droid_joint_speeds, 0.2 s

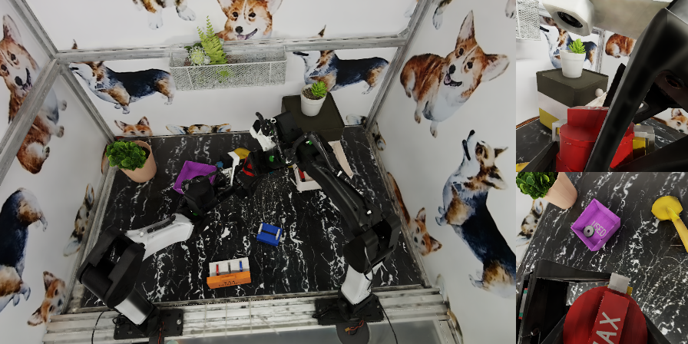R joints 26 102 110 -60 -20 11, 373 -42 279, 33 57 -75, 47 -79 -39, 56. L joints -37 97 52 49 18 -9, 372 -35 263, 58 -82 6, -81 -56 14, 77. Camera -110 -26 954, 56 -3 -83, -6 -100 -1

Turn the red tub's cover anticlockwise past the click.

[0.00, 0.00, 0.00, 0.00, 0.00, 0.00, 0.54, -0.01, 0.01, 0.00, 0.01, -0.03, -0.01, 0.54]
